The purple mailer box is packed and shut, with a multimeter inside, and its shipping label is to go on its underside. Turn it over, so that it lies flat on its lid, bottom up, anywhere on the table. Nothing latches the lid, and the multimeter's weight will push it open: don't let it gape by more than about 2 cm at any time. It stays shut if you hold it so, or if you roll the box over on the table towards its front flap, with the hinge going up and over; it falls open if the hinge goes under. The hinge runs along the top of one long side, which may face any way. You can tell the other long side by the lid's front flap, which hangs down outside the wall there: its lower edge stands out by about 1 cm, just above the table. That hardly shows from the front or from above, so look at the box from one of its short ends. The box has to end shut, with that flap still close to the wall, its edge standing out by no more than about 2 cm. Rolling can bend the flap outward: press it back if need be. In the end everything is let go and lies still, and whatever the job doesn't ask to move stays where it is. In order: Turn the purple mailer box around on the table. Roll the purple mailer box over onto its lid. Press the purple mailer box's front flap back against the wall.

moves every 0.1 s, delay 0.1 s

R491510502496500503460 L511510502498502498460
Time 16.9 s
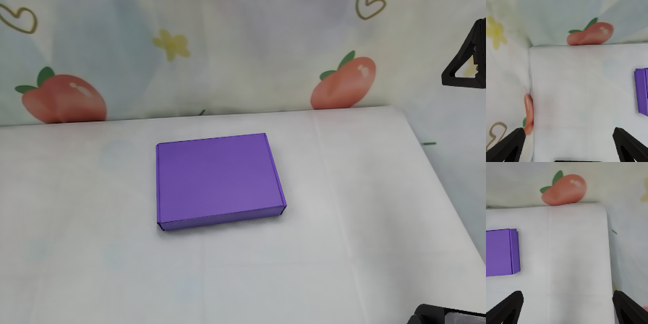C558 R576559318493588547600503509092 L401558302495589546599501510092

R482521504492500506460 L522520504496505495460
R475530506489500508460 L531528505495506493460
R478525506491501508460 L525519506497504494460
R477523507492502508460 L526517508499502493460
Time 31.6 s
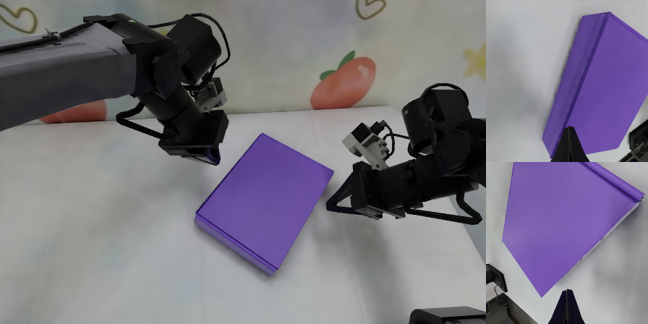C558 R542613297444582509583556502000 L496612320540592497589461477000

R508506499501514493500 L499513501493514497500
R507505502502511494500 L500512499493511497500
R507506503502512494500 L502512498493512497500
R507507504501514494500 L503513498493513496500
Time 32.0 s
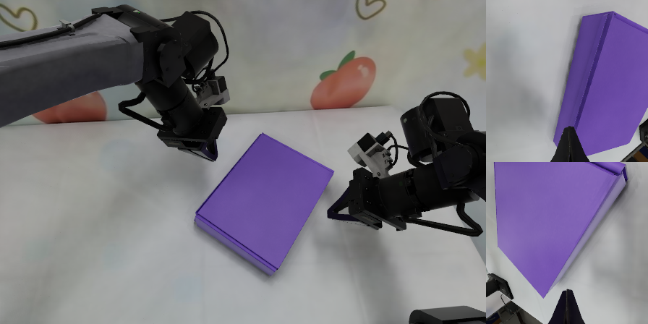C558 R543615295447584510583554490000 L494613323538592492586461468000

R507508503500516494500 L502515498493515496500
R506507505501515494500 L501516497493514497500
R506505506503511494500 L502513495493510497500
R506503508505507494500 L503510493493507497500
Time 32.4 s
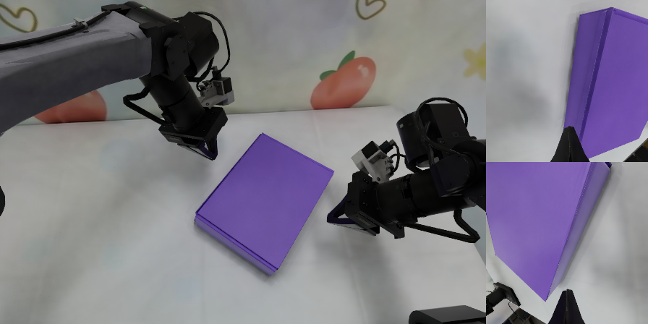C558 R543616293449585510582552477000 L494615324537592487582461459000

R506502508507505495500 L504508493493504496500
R506502508507504495500 L505508494493503496500
R506502508507503495500 L505508495493502496500
R505501508506502496500 L504507496494501497500
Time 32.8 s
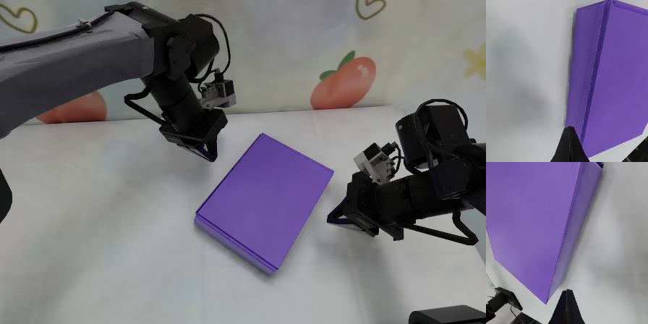C558 R544617294451586513582551474000 L494616323537592484581460456000

R504501506505501497500 L502504497496501498500
R502501504503501498500 L502500498
L502499499
L501499500
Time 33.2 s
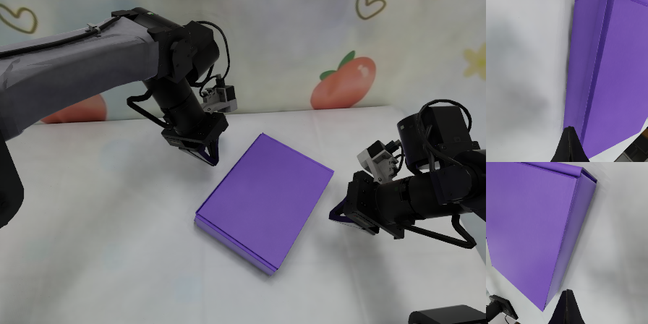C558 R545617295454587517584549475000 L495618322539590480579456457000

hold
hold
hold
R499514499499498501500 L498509501501498500500
R499528499499497501500 L497518501501497500500
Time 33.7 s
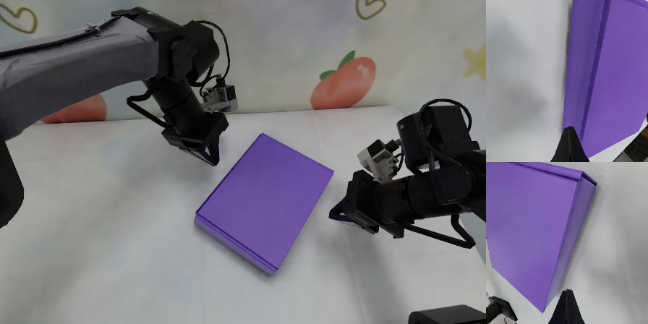C558 R545617296454587518584549475000 L495618322539590480579456457000

R499536499499497501500 L498526500501497500500
R498535502 L499528502502497499500
R495520508503498502500 L504518504503497498500
R492509512504498502500 L507511504504497498500
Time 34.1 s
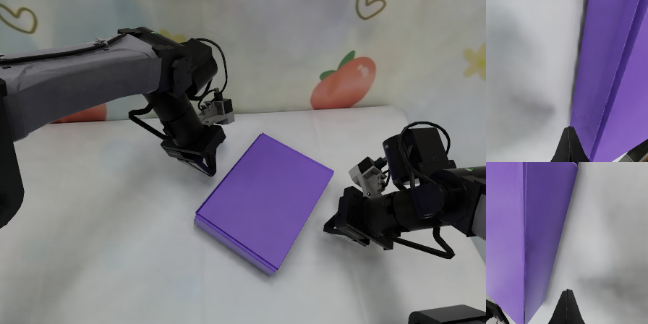C558 R545628293455588514584547474000 L494625320538590477580456458000

R490502513503498502500 L510506502503497498500
R488501510 L512504497502497499500
R488500511 L513503494
R487497514501501502500 L516502490501499499500
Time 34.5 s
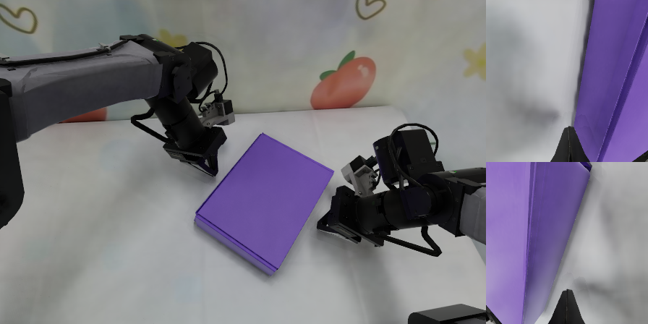C558 R543630295454587515584549477000 L495626321539590480580456459000

R486492518503501503500 L518501488500500498500
R486487522506500504500 L518500487499500497500
R488485522506500504500 L515500489498499497500
R490485520506500504500 L513500489498499497500
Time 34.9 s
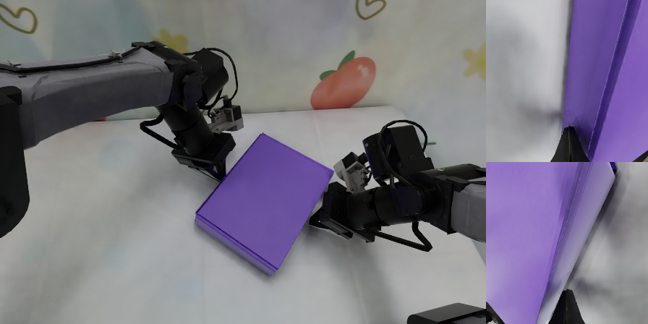C558 R539629298452586517584551479000 L499627318539589478579455458000

R493488518504499503500 L511501490499498497500
R495489519504498503500 L511501489499496497500
R496489521503495503500 L512500488500493497500
R498490521503492504500 L513494488501491496500
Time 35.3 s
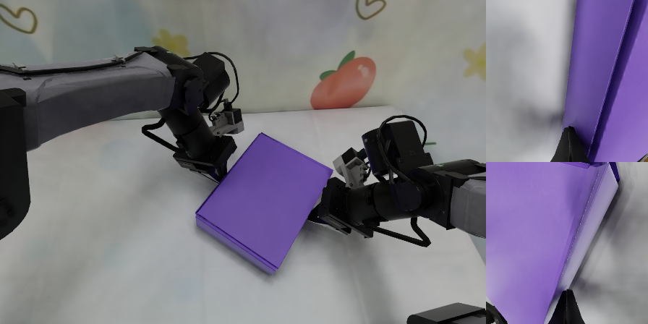C558 R539629299452586517584550478000 L499629318540589478580455461000

R498491522503489505500 L515488487503488496500
R497491520502487506500 L517482486504486496500
R495491518500485507500 L517480486504485496500
R493491517500484507500 L517480488504484496500
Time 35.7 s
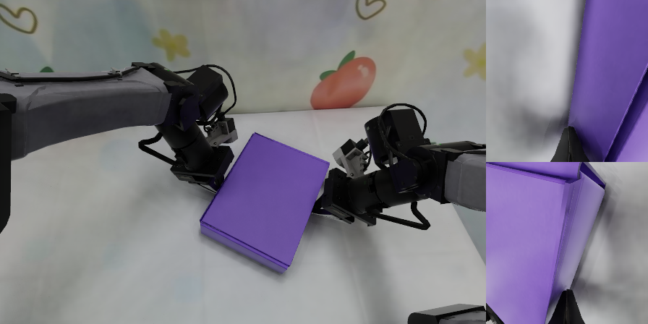C558 R541629304453587513585549483000 L498631313539590480585456471000

R491491514499484508500 L518480492505482496500
R490492511498484509500 L518480494506482496500
R489492510497484509500 L518481494506481496500
R489492510496484510500 L519480494506481495500
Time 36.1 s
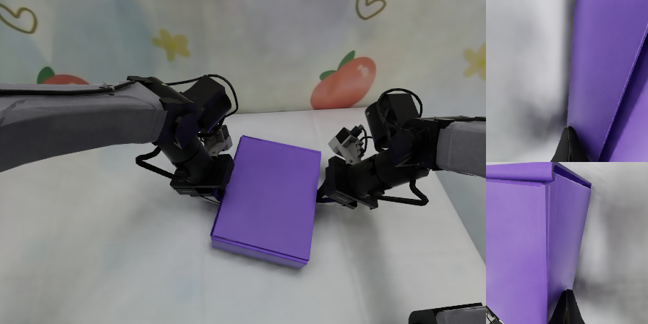C558 R542629308452587507587549492000 L499630308539591485590459485000

R488492510497485510500 L519480495506482495500
R488493509497487510500 L519480497506484495500
R487493505497489509500 L517480501507486495500
R487494502497491509500 L516481504508488494500
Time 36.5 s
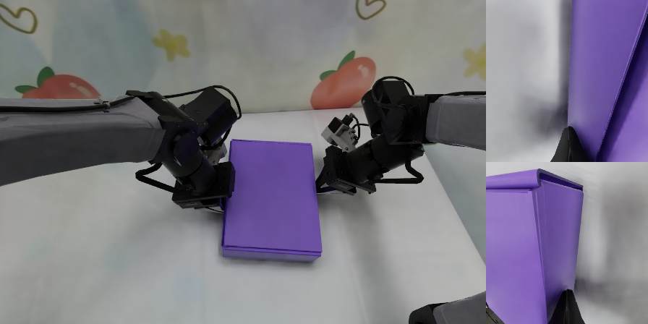C558 R542629313451587500587549501000 L499630304537592490593463499000

R493496499496494506500 L507484506508491497500
R497499497495496504500 L501486508508493499500
R500500497495497503500 L498487508507494500500
R504500497495498503500 L494487507508495499500
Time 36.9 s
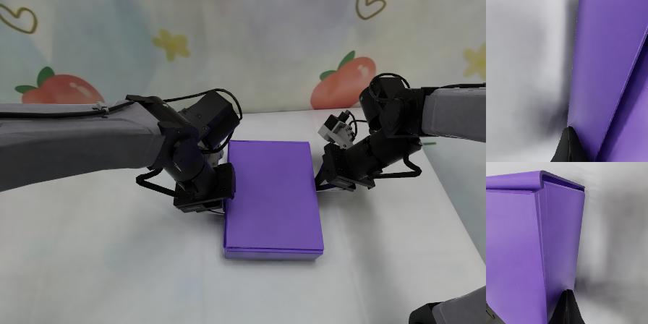C558 R542629314451587498587550505000 L499630304536593492593464505000

R506500496496498503500 L491487506507496499500
R507499497496499503500 L490487506507496499500
R507499497496499503500 L491488507507497499500
R507499496495498503500 L489489507507497499500
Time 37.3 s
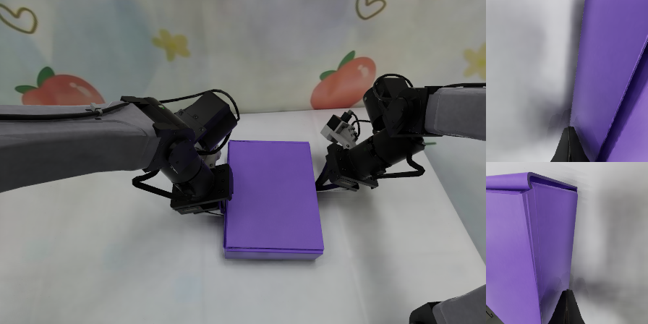C558 R544629314451587498587549506000 L498630303536593493593464506000

R508499496495498503500 L488489507507497499500
R508499497495498503500 L488489507508497499500
R505499496495498503500 L492488508508498498500
R502499496495498503500 L495489508508499498500
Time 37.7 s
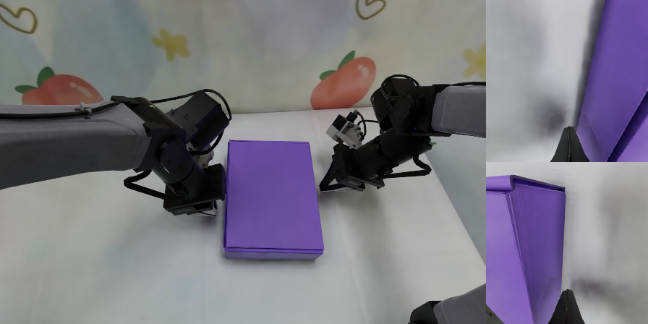C558 R547629314451587498587549506000 L495630303535593493593465508000

R500499496496499503500 L498489509508499498500
R499499496496499503500 L498489508508499498500
R499499496496499503500 L498489508508499498500
R499499496496499503500 L498489508508499498500
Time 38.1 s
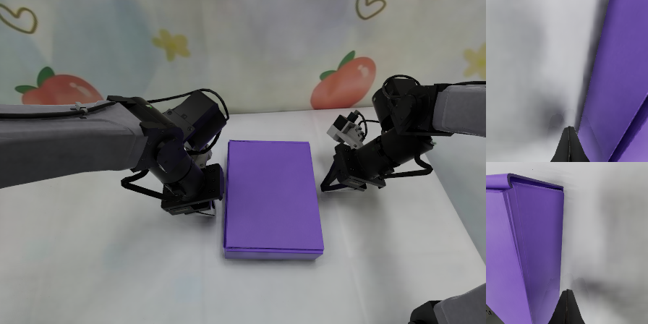C558 R547629314451587497587549506000 L494630303536593493593465508000

R499499497496500503500 L499490508507499499500
R498498498497500503500 L500494507505499499500
R498498498498500502500 L500499504503499500500
R498498499 L499502501
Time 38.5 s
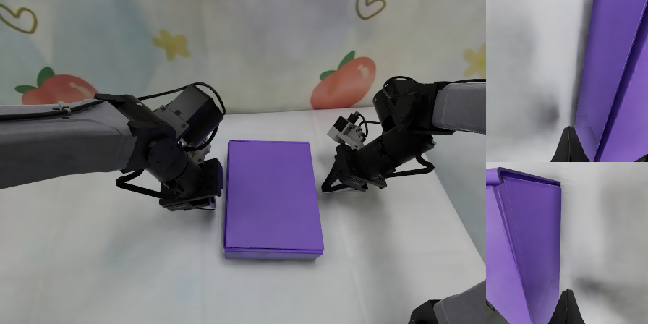C558 R547629313449586494586551505000 L494626304538593499593463506000

hold
hold
hold
hold
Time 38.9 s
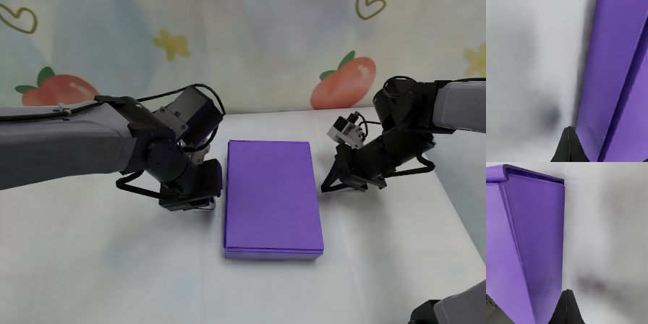C558 R547628313448585494585552505000 L494627305537593500593463506000

R499501496500502500500 L500499506499502500500
R498501493501504500500 L500499513499504500500
R498501489501506500500 L501499519499506500500
R497500486501508500500 L502501521498508501500
R496500493503507500500 L503509510495507502500
R495503500505505500500 L503514498493506503500
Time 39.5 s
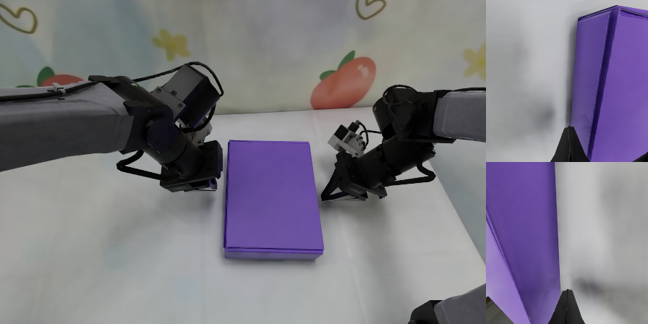C558 R547630309448585493585552499000 L494623313539592505592461501000

R494504503505503500500 L504514490492505503500
R492502503504502500500 L507512490493504502500
R487499502504501500500 L514509492494503500500
R484497502503501501500 L518508493494503499500
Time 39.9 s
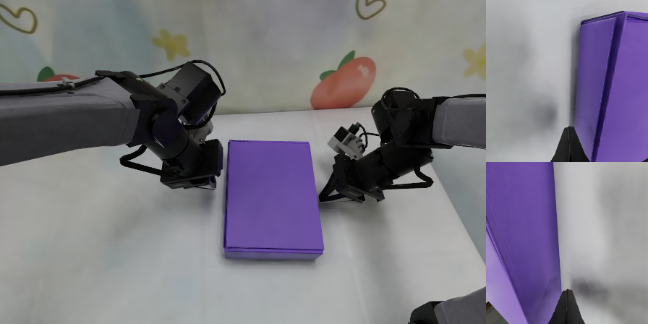C558 R545631309448585495585552498000 L494624314537593503593463500000

R482494501503501503500 L524507492495504497500
R482490502504501505500 L529505491495505495500
R484488503504501506500 L528505491495504494500
R485486503505501506500 L527503495496504493500
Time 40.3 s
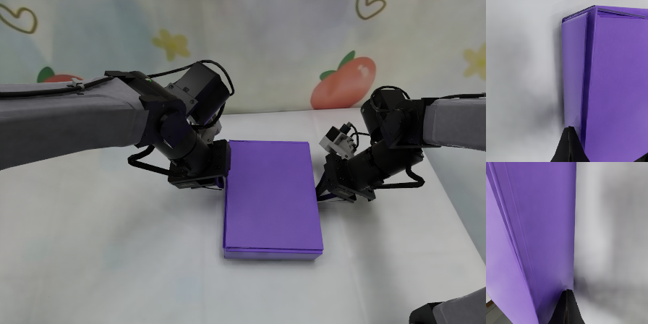C558 R541630309447584494585553498000 L498623313539592502592461497000

R486485502504500506500 L523504496496503494500
R485483500504500506500 L523504497496503494500
R484478500504499507500 L522504497496503494500
R483473499503499507500 L521504497496503494500
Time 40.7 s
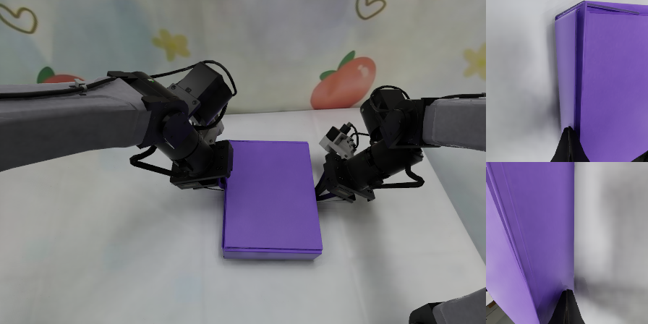C558 R541630309447584494585553497000 L498623313539592501592461497000

R481468498503499507500 L519505497496503493500
R480464499503499507500 L517506497497503493500
R478461500504498507500 L516507496497503493500
R476459501504498506500 L515508495497504493500
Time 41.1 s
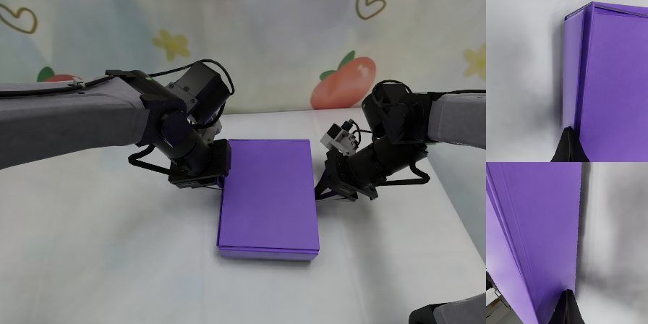C558 R540625308447584493585553496000 L497623313539592502592461498000

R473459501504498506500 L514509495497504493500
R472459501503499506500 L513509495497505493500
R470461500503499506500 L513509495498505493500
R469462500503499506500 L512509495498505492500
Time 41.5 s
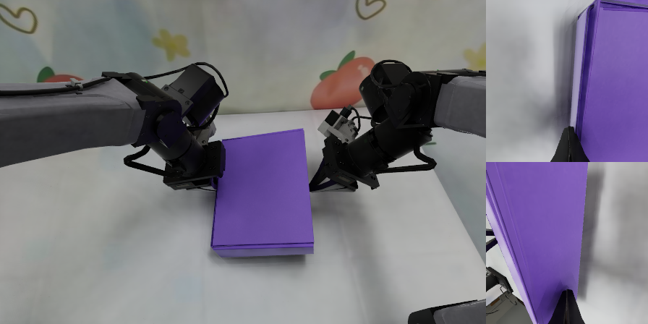C558 R537617308448585493585552497000 L495625313538593500593462500000

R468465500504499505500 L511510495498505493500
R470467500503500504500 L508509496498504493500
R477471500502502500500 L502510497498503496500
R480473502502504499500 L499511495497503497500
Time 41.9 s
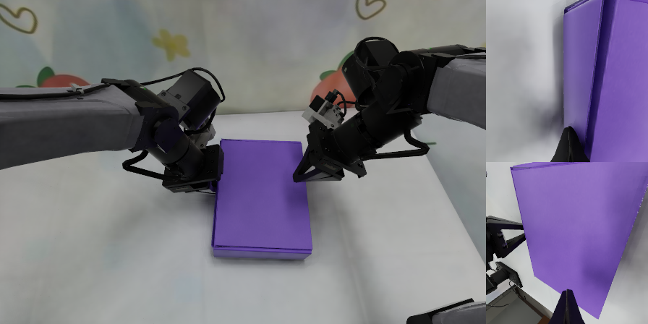C558 R528609309445583492583555501000 L495628313540592500592460498000

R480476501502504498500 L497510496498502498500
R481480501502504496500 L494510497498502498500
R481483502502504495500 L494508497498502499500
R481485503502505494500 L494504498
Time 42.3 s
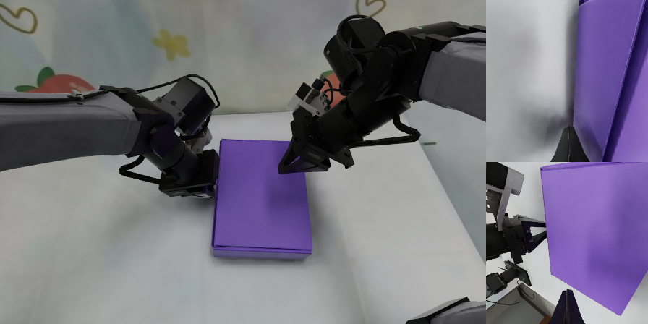C558 R520602308445583492583556500000 L492631312540592499592460498000

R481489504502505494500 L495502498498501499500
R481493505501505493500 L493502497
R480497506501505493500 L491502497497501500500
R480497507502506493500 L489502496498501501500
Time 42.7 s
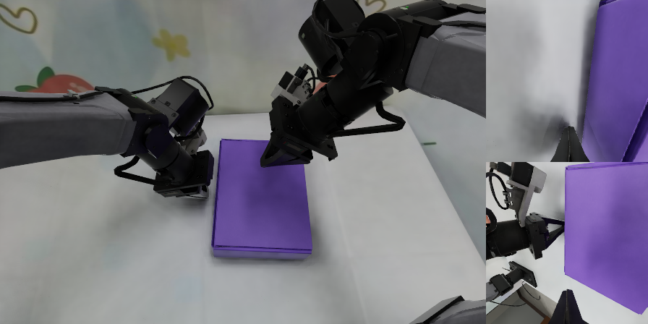C558 R512597308446584492584554500000 L490632313539592499592461499000

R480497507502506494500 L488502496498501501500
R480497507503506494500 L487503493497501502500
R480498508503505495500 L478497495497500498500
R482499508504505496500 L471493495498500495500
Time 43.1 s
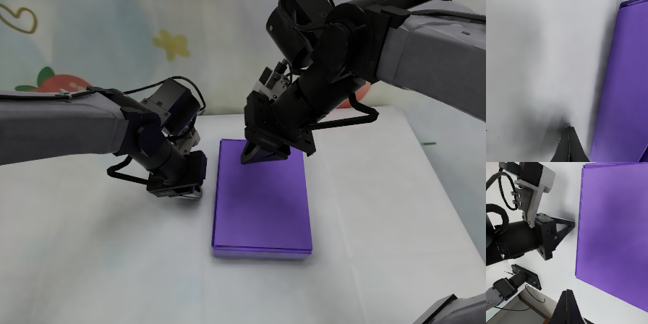C558 R504596308449586492586551499000 L486633313538593499593462500000

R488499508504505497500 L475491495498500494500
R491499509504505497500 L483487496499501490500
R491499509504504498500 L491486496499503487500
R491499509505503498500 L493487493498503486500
